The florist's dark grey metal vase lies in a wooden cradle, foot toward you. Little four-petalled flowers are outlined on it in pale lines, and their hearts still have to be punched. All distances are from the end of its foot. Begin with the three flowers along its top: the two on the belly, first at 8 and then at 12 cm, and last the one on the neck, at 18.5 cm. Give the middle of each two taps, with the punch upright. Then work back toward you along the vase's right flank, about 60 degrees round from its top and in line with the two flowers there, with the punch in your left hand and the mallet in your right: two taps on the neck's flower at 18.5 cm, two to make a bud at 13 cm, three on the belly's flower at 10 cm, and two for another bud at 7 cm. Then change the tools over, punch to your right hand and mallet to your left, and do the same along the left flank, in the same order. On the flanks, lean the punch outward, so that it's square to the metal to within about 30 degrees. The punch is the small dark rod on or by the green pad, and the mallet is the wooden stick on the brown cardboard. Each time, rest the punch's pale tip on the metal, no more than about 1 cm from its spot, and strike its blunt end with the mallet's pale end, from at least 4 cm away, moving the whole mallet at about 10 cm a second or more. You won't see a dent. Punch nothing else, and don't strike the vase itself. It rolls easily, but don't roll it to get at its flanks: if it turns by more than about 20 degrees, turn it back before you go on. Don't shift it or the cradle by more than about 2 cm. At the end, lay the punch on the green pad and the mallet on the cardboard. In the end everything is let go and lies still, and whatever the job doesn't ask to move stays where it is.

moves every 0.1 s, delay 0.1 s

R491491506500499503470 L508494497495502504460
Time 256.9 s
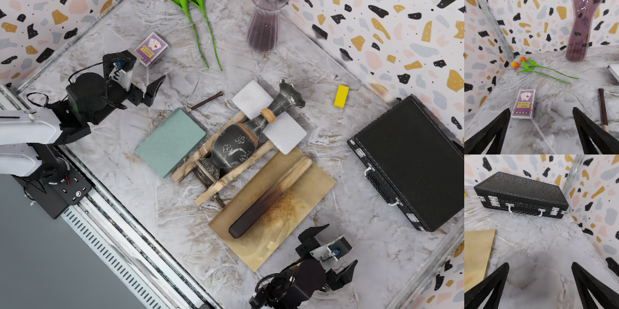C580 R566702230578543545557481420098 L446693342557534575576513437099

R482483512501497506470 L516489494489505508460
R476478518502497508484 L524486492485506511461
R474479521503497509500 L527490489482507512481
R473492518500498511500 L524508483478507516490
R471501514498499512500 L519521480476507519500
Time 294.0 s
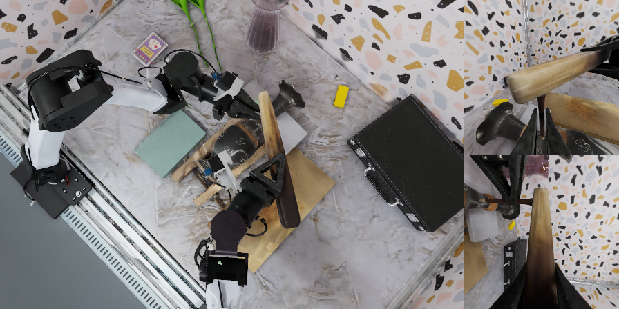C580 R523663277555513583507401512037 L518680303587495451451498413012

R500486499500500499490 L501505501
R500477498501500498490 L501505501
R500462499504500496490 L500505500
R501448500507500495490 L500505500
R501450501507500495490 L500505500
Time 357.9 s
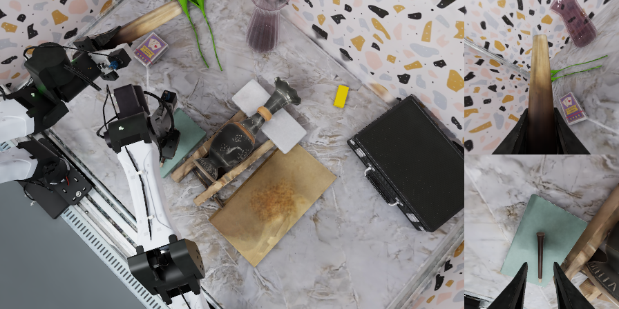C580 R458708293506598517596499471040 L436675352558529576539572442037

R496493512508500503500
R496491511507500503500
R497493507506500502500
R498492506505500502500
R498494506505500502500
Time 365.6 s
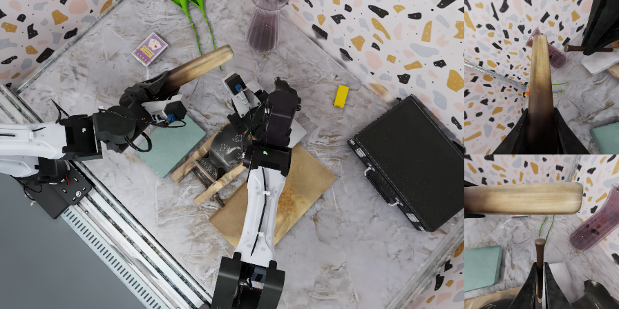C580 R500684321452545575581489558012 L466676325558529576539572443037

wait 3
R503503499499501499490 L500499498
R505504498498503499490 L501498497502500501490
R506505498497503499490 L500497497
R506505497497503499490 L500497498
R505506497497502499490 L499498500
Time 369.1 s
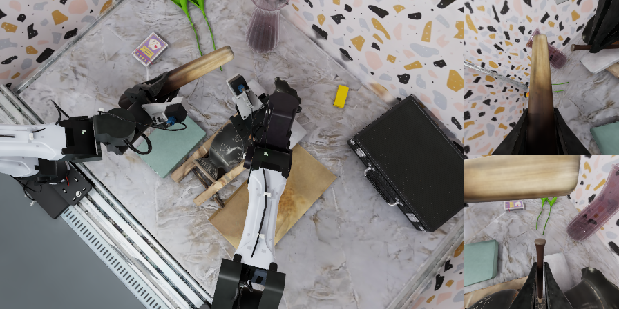C580 R503687320459552575584490553012 L466675324558528577538574444037

R505509496496502497490
R500500500500500500490
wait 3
R501501499 L508511493499502501490
R501503499499501499490 L515523487497504502490
R501503499 L514524487497503503490
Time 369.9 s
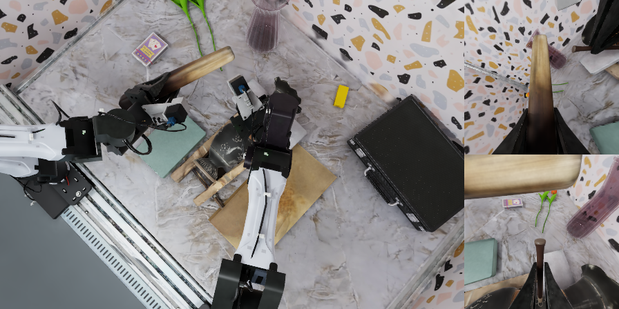C580 R504688319460554575585490552012 L467675323559528576538573444037

R501503499 L515532485496503505490
R502503499 L515533483495503504490
R501503499 L513528487496502503490
R502503499 L501507501499499500490
R501503499 L491492512501498501490
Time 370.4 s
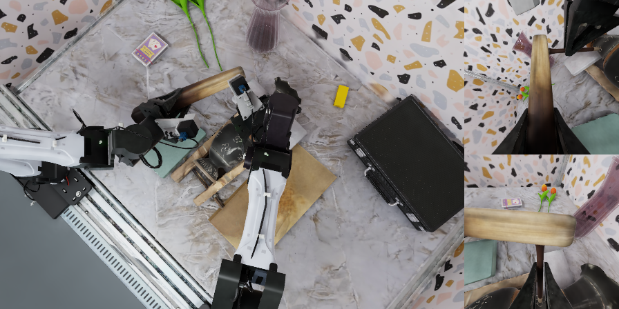C580 R504688319461554575585490551012 L472683317561532573535572440037

R500504499 L487485516502497501490
R501503499 L482477522503496500490
R500504499 L479475524504495501490
R500504499 L483485518503496503490
R500503499 L491497510501499505490
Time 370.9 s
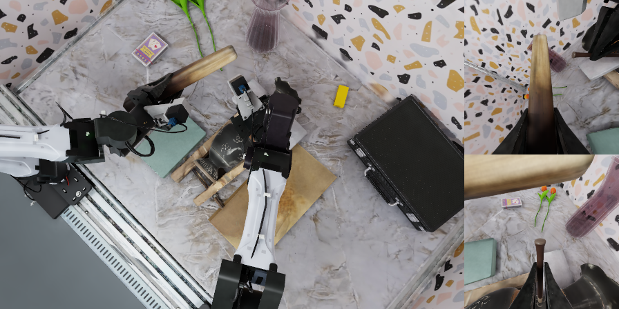C580 R504688319461554575585490551012 L467673324559525577543571444037

R500503499 L497506503500501507490
R500503499 L506521494498503508490
R500503499 L512531486497505508490
R500503499 L516538482496505509490
R500503499 L519543478495506508490
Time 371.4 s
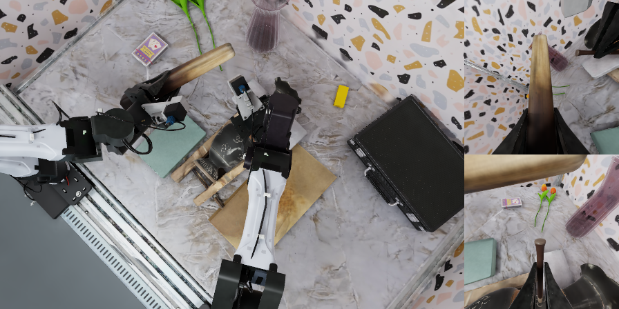C580 R504688319461554575585490551012 L467675323559527576539573444037

R501503499 L519542478494505506490
R500503499 L514530485495503503490
R500503499 L501507501498499500490
R500503499 L491492511501498501490
R500503499 L487485516502498501490
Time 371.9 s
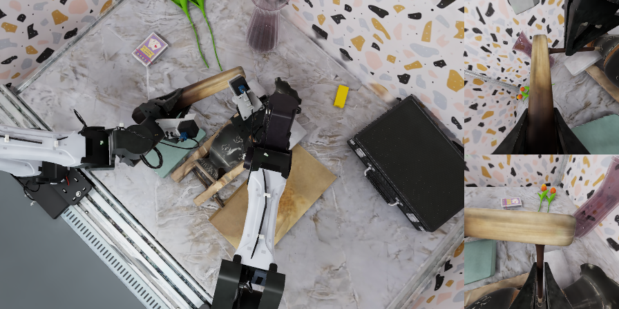C580 R504688319462554575585489551012 L472683317561531573535572440037

R497497501501498502490 L482477521503496500490
R494491504504496503490 L479475524504495501490
R494490504505496503490 L484488517502497504490
R489482506509493505490 L491498510501499506490
R485473509513490506490 L496505504500501507490
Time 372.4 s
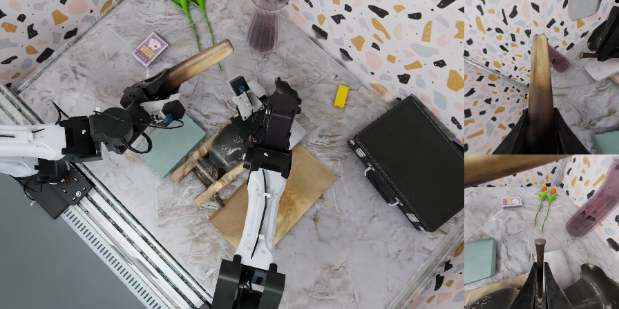C580 R504688319461554575585489552012 L466672325558524578544571445037

R484470510514489506490 L498506503499501507490
R486467511515490506490 L498503505499501505490
R483470510512493505490 L488498504495500506490
R480473509509495504490 L480494503492500507490
R483476508507496503490 L483494501492500505490
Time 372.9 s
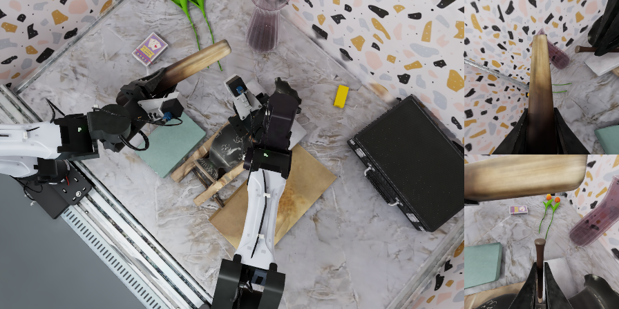C580 R501685320454547575582490556012 L463672325557528577540573444037

R478479505503498503490 L485499498490499506490
R476480503501500502490 L487510494489500509490
R476481502499502501490 L485515493488499510490
R481478502500502501490 L486512494490499508490
R487480501500503500490 L490510494492499507490
